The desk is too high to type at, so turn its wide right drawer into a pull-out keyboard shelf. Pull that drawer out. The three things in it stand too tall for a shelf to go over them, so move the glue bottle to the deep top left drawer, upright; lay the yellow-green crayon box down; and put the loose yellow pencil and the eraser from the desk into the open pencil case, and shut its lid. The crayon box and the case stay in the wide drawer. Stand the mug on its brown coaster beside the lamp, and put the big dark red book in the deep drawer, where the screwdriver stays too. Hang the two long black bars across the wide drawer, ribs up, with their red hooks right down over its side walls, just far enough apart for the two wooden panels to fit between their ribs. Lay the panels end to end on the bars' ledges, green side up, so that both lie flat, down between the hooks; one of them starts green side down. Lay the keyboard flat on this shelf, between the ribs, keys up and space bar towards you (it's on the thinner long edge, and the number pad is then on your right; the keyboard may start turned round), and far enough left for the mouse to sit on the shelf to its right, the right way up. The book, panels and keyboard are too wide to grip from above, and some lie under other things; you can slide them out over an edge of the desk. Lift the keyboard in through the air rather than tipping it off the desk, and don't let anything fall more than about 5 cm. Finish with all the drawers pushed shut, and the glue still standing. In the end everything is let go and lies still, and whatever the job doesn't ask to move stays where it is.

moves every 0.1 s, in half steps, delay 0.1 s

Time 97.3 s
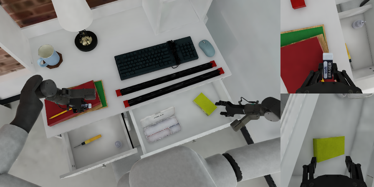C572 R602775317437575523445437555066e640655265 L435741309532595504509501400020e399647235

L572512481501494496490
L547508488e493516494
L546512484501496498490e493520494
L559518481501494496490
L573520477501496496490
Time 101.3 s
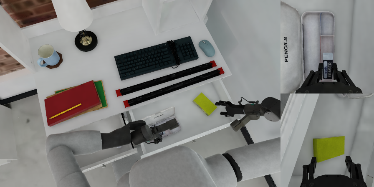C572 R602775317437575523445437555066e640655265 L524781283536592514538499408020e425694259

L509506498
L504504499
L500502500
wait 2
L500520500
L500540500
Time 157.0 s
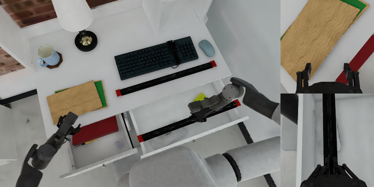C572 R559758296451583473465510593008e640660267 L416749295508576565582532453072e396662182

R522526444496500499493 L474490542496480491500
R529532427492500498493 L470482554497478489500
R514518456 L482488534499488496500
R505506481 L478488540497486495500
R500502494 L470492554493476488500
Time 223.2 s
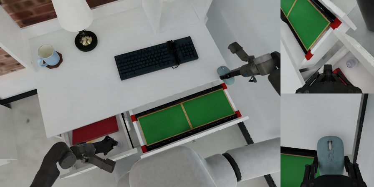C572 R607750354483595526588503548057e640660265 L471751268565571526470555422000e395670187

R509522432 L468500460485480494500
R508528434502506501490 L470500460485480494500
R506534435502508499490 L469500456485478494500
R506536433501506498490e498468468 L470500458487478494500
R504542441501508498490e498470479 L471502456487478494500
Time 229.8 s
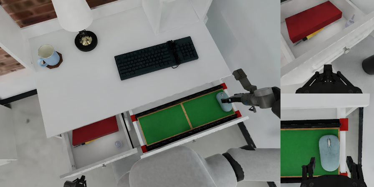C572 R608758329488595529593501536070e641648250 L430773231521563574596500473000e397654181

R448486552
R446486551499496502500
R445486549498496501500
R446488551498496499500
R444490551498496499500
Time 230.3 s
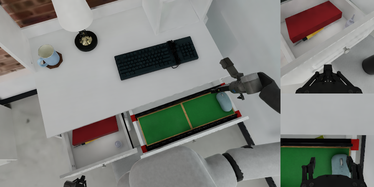C572 R594755341487596526592501539070e641657262 L430773231521563574596500473000e397654181

R442490550498498499500
R443490548498498499500
R441490548498498501500
R467494530
R465494530498500499500
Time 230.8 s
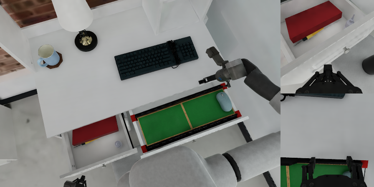C572 R581753351487596524591503541070e636665275 L430773231521563574596500473000e397654181

R455496535
R436492544498498499500
R442492544
R439490545
R440492543499498498500
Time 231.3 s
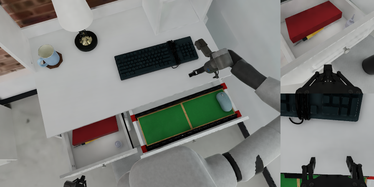C572 R567752361488597522591502540070e628671289 L430773231521563574596500473000e397654181

R464496525
R464494525
R455494533501502498500
R437492540501500498500
R464498525
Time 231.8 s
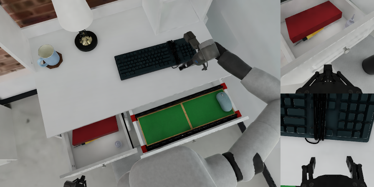C572 R555750370490597522591501541070e618674299 L430773231521563574596500473000e397654181

R464498523
R453496533499500496500
R438492537
R439492539503502497500
R441494540e435486538
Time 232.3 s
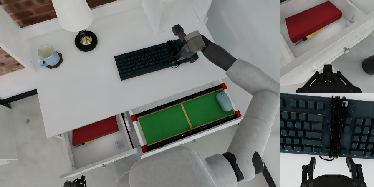C572 R544748377491597522591499541070e607675307 L430773231521563574596500473000e397654181

R439494539503500497500e432484535
R470496527
R468498526502502499500
R456498538502504499500
R439496541504502499500
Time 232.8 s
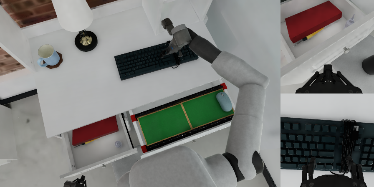C572 R530747386493597525592496539070e592673314 L430773231521563574596500473000e397654181

R466498524
R468500526502502501500
R457500542504504501500e436488513
R449500542506504502500e426486510
R475500530504504499500
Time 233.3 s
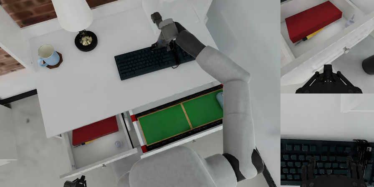C572 R519747394493596528593496537070e578673317 L430773231521563574596500473000e397654181

R484506527503504503500
R483508531503504503500
R484508527503504503500
R488508520501504502500
R493506519501504502500
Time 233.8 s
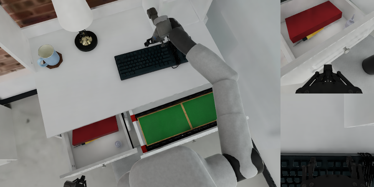C572 R514748401491595531594498534070e568672318 L430773231521563574596500473000e397654181

R494506515
R494504513501502502500
R495504511e484490500
R495504511502502501500e482490499
R498502514
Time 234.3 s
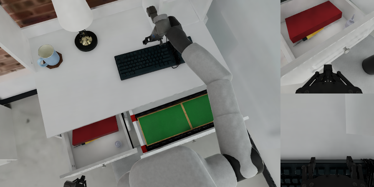C572 R511749405489594532595500532070e562672318 L430773231521563574596500473000e397654181

R498502508
hold
hold
hold
hold
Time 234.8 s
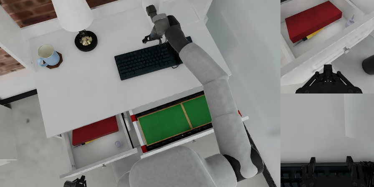C572 R511749406489594533595500532070e559672317 L430773231521563574596500473000e397654181

R500520500
R502540499502500501500
R506550493e509522498
R509548490
R511528476
R515512461
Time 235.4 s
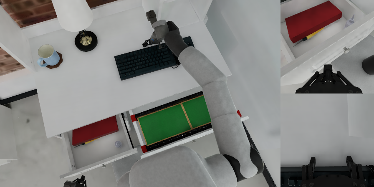C572 R512758404490593534595499531070e563675317 L430773231521563574596500473000e397654181

R515502448498496501500
R513506437498494501500
R514506435
R515510433
R515510433496496501500
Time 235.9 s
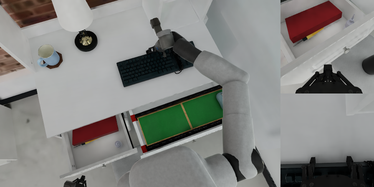C572 R517757394489593535595499532070e580675317 L430773231521563574596500473000e397654181

R517510432496494501500
R500500500500500500500
R500500500
R494504507
R498504508
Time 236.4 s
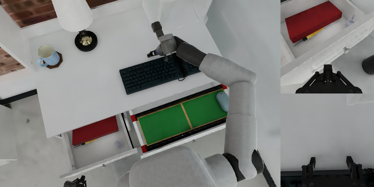C572 R518756389489593535594499533070e586674316 L430773231521563574596500473000e397654181

Re500502500
R499484504
R497464510
R493448517
R493444517
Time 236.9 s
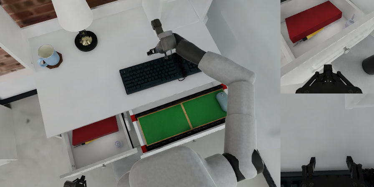C572 R517752391489593535594499533070e584673316 L430773231521563574596500473000e397654181

R495466511
R496488505e502506499
Re502510499
hold
hold
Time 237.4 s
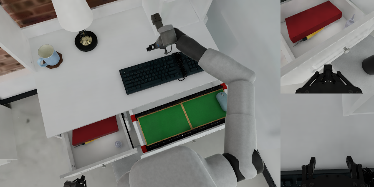C572 R517746393489593535595499533070e584672317 L430773231521563574596500473000e397654181

hold
R503506490499498502500
R505510483
R507510483
R504508487498498499500
R506508487
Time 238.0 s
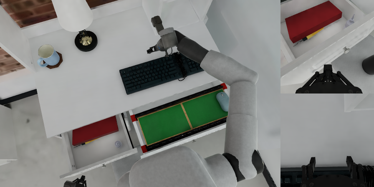C572 R517748390488593534594500534070e586673316 L430773231521563574596500473000e397654181

R508508488
R506510487498500501500
R505508489e510516494
R504504493e505514495
R501502496
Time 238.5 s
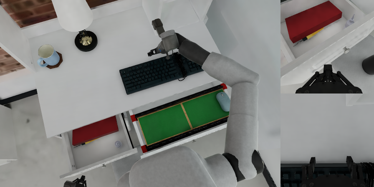C572 R518750387487594533594501535070e588675315 L430773231521563574596500473000e397654181

hold
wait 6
R501518502
R501534502
R502542494
R501540488
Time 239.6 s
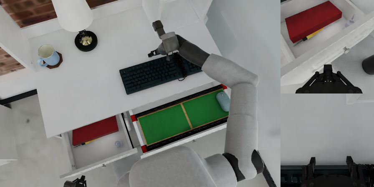C572 R518753387487593533594501534070e589676315 L430773231521563574596500473000e397654181

R508524473
R511508461499498498500
R515502454
R515504446e541516480
R517508440e543518479
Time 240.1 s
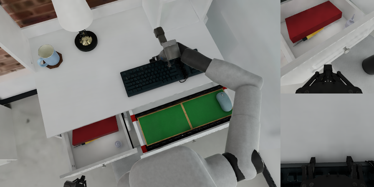C572 R522756379488593534594500534070e595678312 L430773231521563574596500473000e397654181

R515508440498496499500
R515510438496494499500
R517510438
R519512439
R520512437
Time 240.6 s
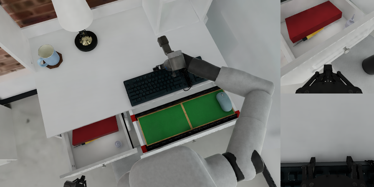C572 R526756367487593534593500536070e604680308 L430773231521563574596500473000e397654181

R519512441
R500500500500500500500
R500500500
R501492502
R505500491
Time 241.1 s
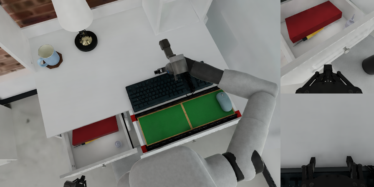C572 R527756364487593534593500536070e607679307 L430773231521563574596500473000e397654181

hold
R499484504
R495464509
R493448517
R493446519
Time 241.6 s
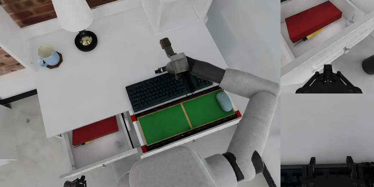C572 R527751364487593534594500535070e607678307 L430773231521563574596500473000e397654181

R493466510
R495488505
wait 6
R501506496
R502512494
R502514492
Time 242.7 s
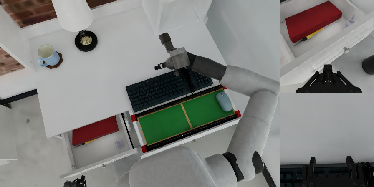C572 R526747366487593534593500536070e606676307 L430773231521563574596500473000e397654181

R504514493498500499500
R504514495
R504512495499498498500
R503508497
hold
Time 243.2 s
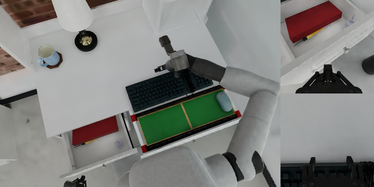C572 R526749364487594533593500537070e607677307 L430773231521563574596500473000e397654181

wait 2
R500518500
R500534500
R501542496
R504540495
R507524483
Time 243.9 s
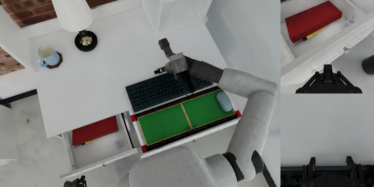C572 R527756364488594533593499537070e606679307 L430773231521563574596500473000e397654181

R512508472
R514500466
R515500461
R510504472
R504506485
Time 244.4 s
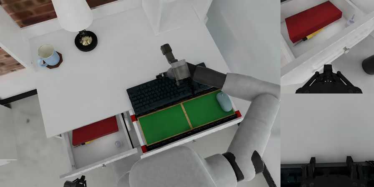C572 R529757359487593534593499536070e610679304 L430773231521563574596500473000e397654181

R501488496
R499470502
R495448511
R495436519
R496458515
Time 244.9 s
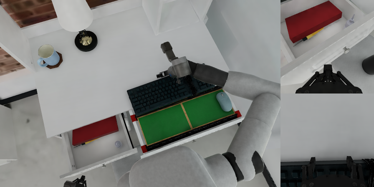C572 R529751358488594532593499537070e610677305 L430773231521563574596500473000e397654181

R498484508
hold
hold
R506492493512490501471
R512486487523480500471
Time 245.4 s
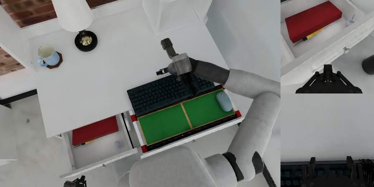C572 R529747360487593535592499538065e611676304 L430773231521563574596500473000e397654181

R519490478525476499481
R519492476525472499500
R522492475525472499500
R522492473523472498500
R523494471523472498500
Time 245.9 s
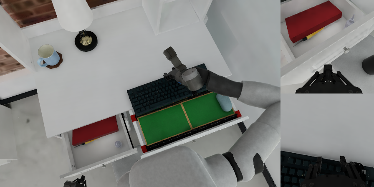C572 R534743356476581553579484559042e624673293 L430773231521563574596500473000e397654181

R524496474524472496500
R527498470522470496500
R527498470519470497500
R527500470519472497500
R527500470521472498500
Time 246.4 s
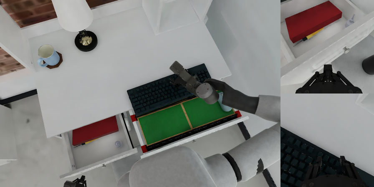C572 R539741351463570561562469572042e634668280 L430773231521563574596500473000e397654181

R528502466521470498500
R528504466522470496500
R528506468519472497500
R526506468519472497500
R529508471521472498500
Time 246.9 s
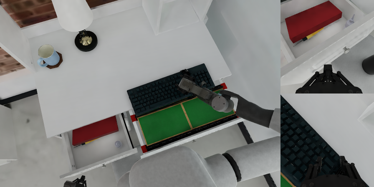C572 R544740343446557562539451578042e640661267 L430773231521563574596500473000e397654181

R527510470521472498500
R529512471521472498500
R527512472523472498500
R526514474523474498500
R525514472523474500500
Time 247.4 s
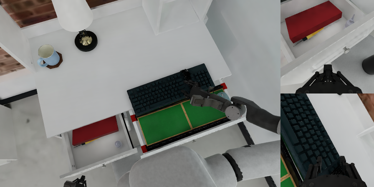C572 R550741335428542556515431571042e641656261 L430773231521563574596500473000e397654181

R524514474523474500500
R522516475523474498500
R518514474525474499500
R517516476525474501500
R517518476525474501500
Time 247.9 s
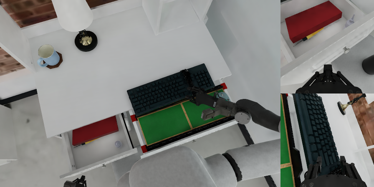C572 R554743328416530546500417556042e641658263 L430773231521563574596500473000e397654181

R517518478525474499500
R516518480525474499500
R515520483525474501500
R515522485525474499500
R515522485525474499500
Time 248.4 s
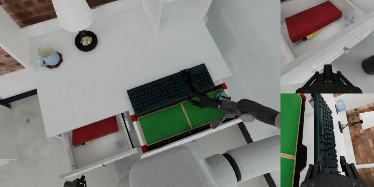C572 R557747322406520528489405530042e639664270 L430773231521563574596500473000e397654181

R505528495516484500500
R498532501506494500500
R494528500
R496522501502498499500
R496516499
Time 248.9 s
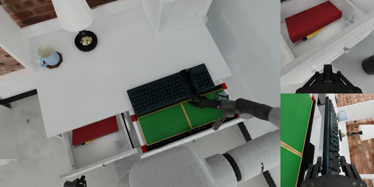C572 R557753322404518522487403521042e636669275 L430773231521563574596500473000e397654181

R496514499502498501500
R496514499
R496516499501498498500
R496514499501498498500
R498510499
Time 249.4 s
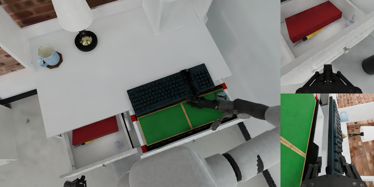C572 R556757322404518521486403519042e635672278 L430773231521563574596500473000e397654181

R500504500e502510494
Re502506492
hold
hold
hold
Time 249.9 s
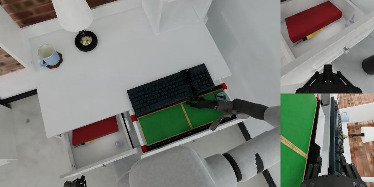C572 R556757322404518520486403519042e635673277 L430773231521563574596500473000e397654181

hold
hold
hold
R501502513500506500500
R501502527500514500500
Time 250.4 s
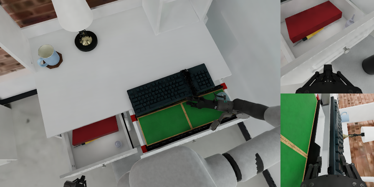C572 R556757323404518522486403519042e635673277 L430773231521563574596500473000e397654181

R498502535502518501500
R495502534500518500500
R495504534500518500500
R494502536501518502500
R493502519499510502500
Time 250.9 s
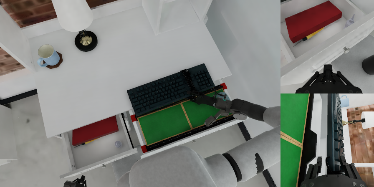C572 R557758332409518537489403520042e635673277 L430773231521563574596500473000e397654181

R493500502
R496498499500500500460
R498498499500500500460
R498498501500500500472
R501506498501500498478
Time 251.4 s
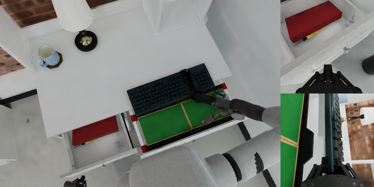C572 R556758334410517540491403521023e635674278 L430773231521563574596500473000e397654181

R501506498501500498478
R501504498500500500478
R501486498508500502490
R501470498515500504490
R501454498519500507490
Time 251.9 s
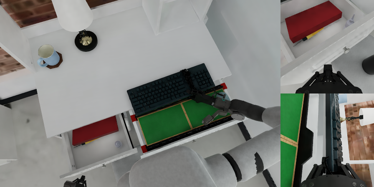C572 R556756334410515540491402517020e635673277 L430773231521563574596500473000e397654181

R500452500520500510483
R501450498522500510486
R498440501524500511486
R497458503514500508486
R495474505504500507490
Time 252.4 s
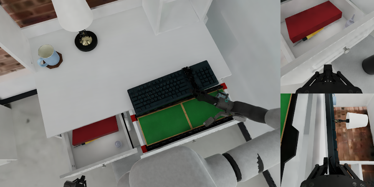C572 R556747333409504542495400500015e636671276 L430773231521563574596500473000e397654181

R495482505503500505490
R495482505503500505490
R496482505503500505490
R496482505503500505490
R497488503
R499492502
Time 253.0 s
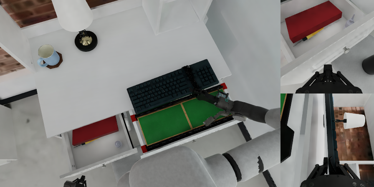C572 R556745333409502542497400499015e636671276 L430773231521563574596500473000e397654181

R499496502
hold
hold
hold
R510492480494500500490
R521484462486500498490
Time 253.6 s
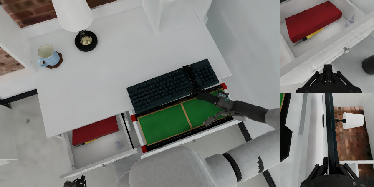C572 R556744333409502542498400499015e636670275 L430773231521563574596500473000e397654181

R530490444479502494490
R531498434475502493490
R527502433475500493490
R525512434477500494490
R521522433477502494490
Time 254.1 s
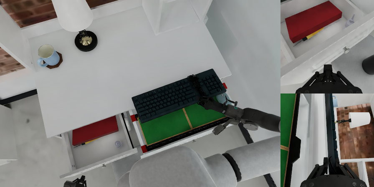C572 R563742320410513541494402517015e640659267 L430773231521563574596500473000e397654181

R518526436477502494490
R511516460485500496490
R508518471488500497490
R506524473488500497490
R506528471487500496490
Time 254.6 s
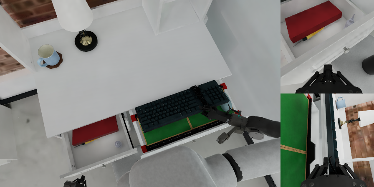C572 R567747308411523540490406532015e640654264 L430773231521563574596500473000e397654181

R505522476488500497490
R504518478492500498490
R503516480494500498490
R503514482494500498490
R502514484493500496490
